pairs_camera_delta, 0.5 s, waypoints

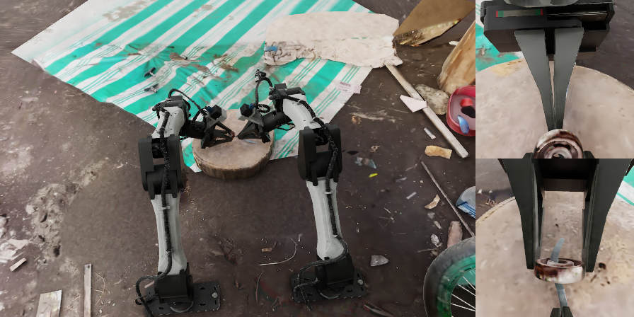R 12 -76 986, -85 40 34, -15 -81 56, 1. L -32 -79 972, 93 13 34, 9 82 -56, 30. Camera 878, -2 -55 -83

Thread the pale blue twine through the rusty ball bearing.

R: grip=-1 | L: position x=+5 y=+2 z=+5 rotation rx=+0.1 ry=+0.3 rz=+0.5 grip=-30
